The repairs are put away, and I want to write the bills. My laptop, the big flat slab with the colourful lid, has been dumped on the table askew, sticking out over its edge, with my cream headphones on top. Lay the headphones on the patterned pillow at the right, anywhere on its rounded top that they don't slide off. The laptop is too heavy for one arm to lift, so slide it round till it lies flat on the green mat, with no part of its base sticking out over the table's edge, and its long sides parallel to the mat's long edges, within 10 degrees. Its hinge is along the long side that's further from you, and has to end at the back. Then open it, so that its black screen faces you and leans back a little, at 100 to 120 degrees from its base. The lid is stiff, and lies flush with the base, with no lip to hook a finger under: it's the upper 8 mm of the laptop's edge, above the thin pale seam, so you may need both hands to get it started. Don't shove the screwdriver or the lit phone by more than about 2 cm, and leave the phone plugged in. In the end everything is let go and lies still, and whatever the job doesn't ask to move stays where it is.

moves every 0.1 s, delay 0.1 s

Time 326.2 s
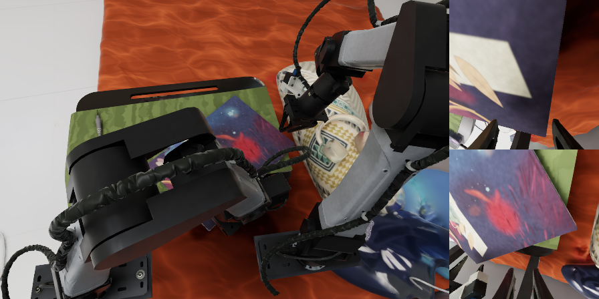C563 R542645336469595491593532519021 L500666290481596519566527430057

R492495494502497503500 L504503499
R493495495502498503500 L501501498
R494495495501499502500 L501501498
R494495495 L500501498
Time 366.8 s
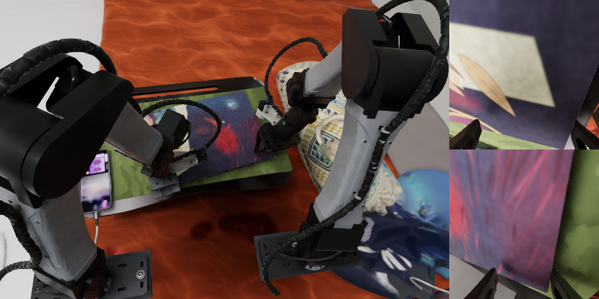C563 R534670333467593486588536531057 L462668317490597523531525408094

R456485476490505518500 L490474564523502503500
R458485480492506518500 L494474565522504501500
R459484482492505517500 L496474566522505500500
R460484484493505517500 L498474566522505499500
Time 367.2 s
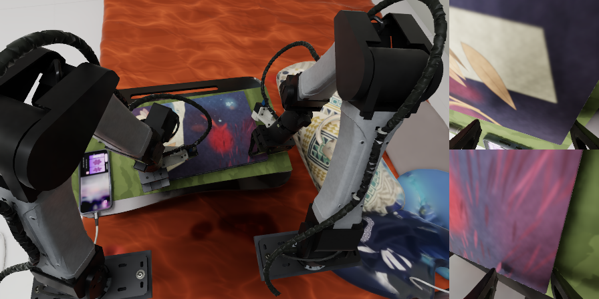C563 R530670331464592487589538526057 L456667321486596526527528408094

R461484487494504516500 L501474565522505498500
R469485490496503514500 L506479555519504497500
R475487492497502512500 L510483547517503496500
R485490497499501508500 L515489532511503494500
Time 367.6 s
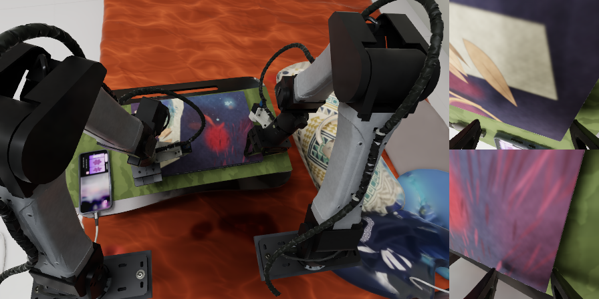C563 R527670331463592487589539522057 L453667323486595526523529407094

R493492502501501504500 L517495520506503493500
R500493505502501501500 L518498510503503493500
R505494507503501499500 L519500501500503492500
R509495509504501497500 L520501495498503492500
R512495511505501496500 L520503490496503492500
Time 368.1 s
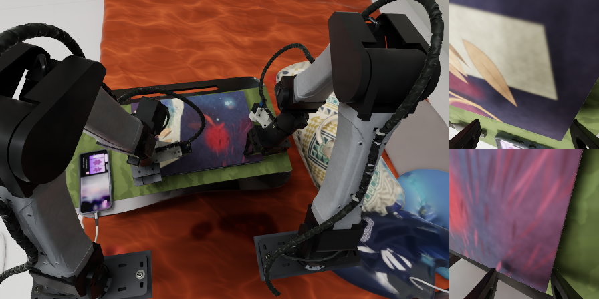C563 R528670331464592487590538522057 L453667323486595526522529407094

R513493512504501497490 L520500487496503492500
R515491512504501498490 L519498486496503492500
R515489512504500499494 L519496484496503493500
R511489511504499500500 L519497484496503493500
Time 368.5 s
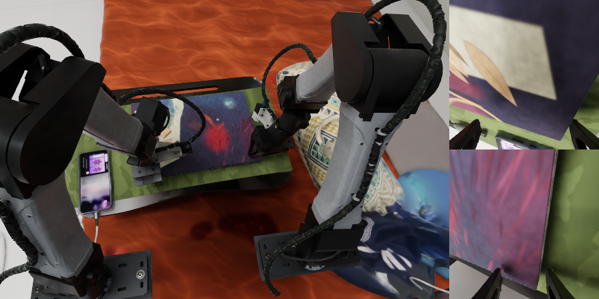C563 R531671331466593488591535521047 L453666323487595528522530407094

R510485512504499500488 L518494483495502493500
R511482512504499500489 L516491482494502493500
R510483512504499500494 L515493482494502493500
R508485511504499500500 L514497481493502494500
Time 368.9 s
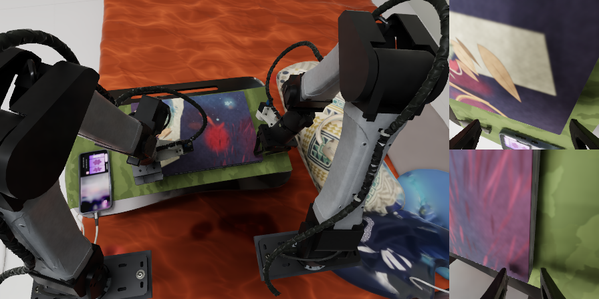C563 R533669332467594489591535521036 L454662324488594530522532408094

R505489508503498500500 L514503479492502494500
R504490507503499500500 L514506478491502494500
R504490508503499501500 L514505480492502494500
R503490509503499501500 L514505481492502494500
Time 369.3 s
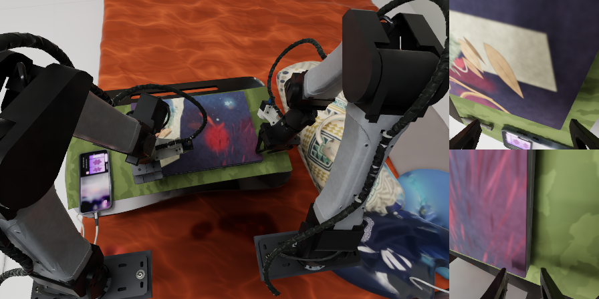C563 R534668332467594489591535521036 L454662323488595529522531408094

R503491508503499501500 L513504483493502494500
R501494506 L511502488495502495500
R500497501 L508501494497501496500
L505500498499501497500
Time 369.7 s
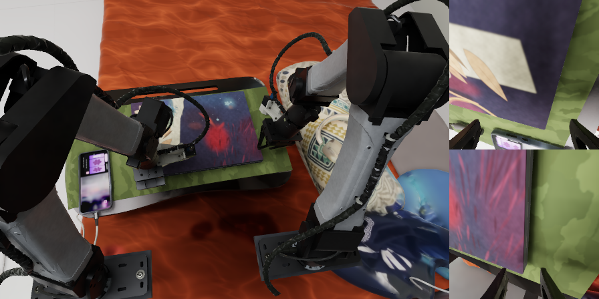C563 R534666334467594491591535523036 L457663319492597524522525406094

L502500500
hold
hold
L499500502
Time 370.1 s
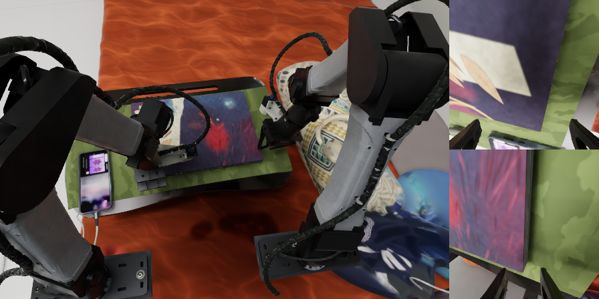C563 R534666334466594491591535523036 L458663318494597523522524405094

L499500502
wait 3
L498500501500497499500
L497500501499493498500
R499501500 L494499500497484495489
R499501500500501499500 L492499499495476491489
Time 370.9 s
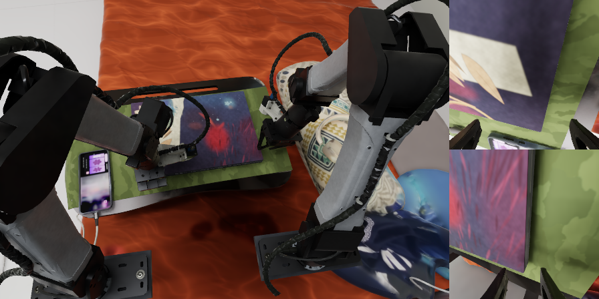C563 R534666334466594491591535523036 L457663318494597523526524406089

R499502500500501499495 L491499499493470488484
R499502500500502499495 L492498500492466486490
R499503499 L493498499491465485485
R498503499 L493500497490464485490
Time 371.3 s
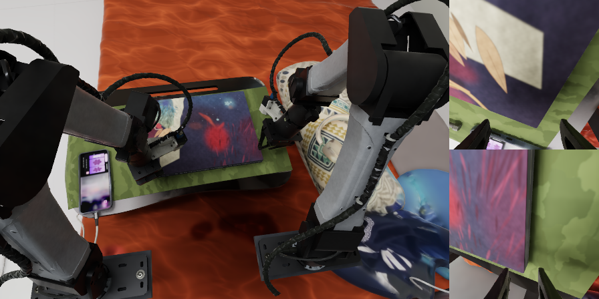C563 R534666335466594491591535523031 L454662319499598518555515418070

R498503498 L493501494489464485485
R498503497 L493502493488463485490
R498504496500502500494 L494503493488463484485
R498504495500502500494 L494503493487463484490
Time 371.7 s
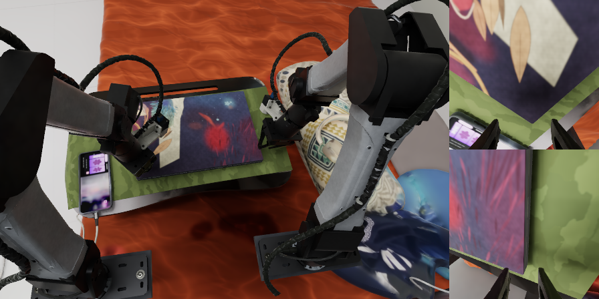C563 R534666335466594492591535522027 L450661319509599511584499446048

R498504495499502500495 L495503493487463484485
R497502497 L495503494488464484491
R497502498 L495503495488464484486
R497502498 L495503495488464483490
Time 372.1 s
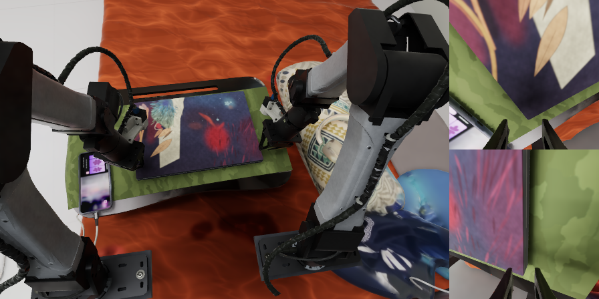C563 R534667334466594492592535520024 L447661318518598509596485475033

R497503497 L497504496488464483485
R497503497500501500500 L498504497489465484491
R497503496500501500495 L500509497491475488495
R496503495499501500495 L501513498493485492500
